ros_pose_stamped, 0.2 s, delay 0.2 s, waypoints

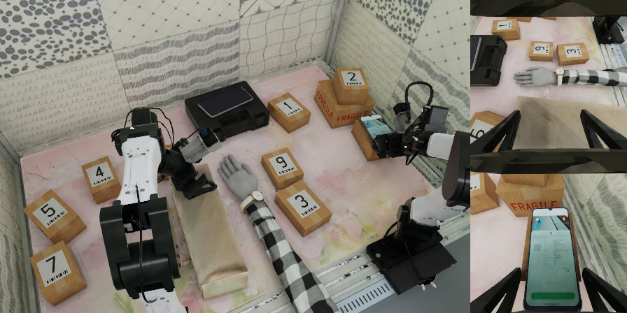R 265 -456 74, 69 -15 -71, -22 -98 -1, 91. L 316 113 187, -1 -69 -72, -100 0 2, 91. Camera -186 270 909, 56 -27 -78, -43 -90 0
right_pose: {position: {x: 0.2652, y: -0.4556, z: 0.0741}, orientation: {x: 0.919, y: -0.104, z: 0.378, w: 0.038}}
right_gripper: {position: 0.0912}
left_pose: {position: {x: 0.3162, y: 0.1128, z: 0.1865}, orientation: {x: 0.660, y: -0.652, z: 0.258, w: 0.271}}
left_gripper: {position: 0.0907}

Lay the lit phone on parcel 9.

right_pose: {position: {x: 0.2642, y: -0.4547, z: 0.0734}, orientation: {x: 0.921, y: -0.103, z: 0.375, w: 0.034}}
right_gripper: {position: 0.0920}
left_pose: {position: {x: 0.3162, y: 0.1126, z: 0.1866}, orientation: {x: 0.662, y: -0.649, z: 0.259, w: 0.272}}
left_gripper: {position: 0.0919}
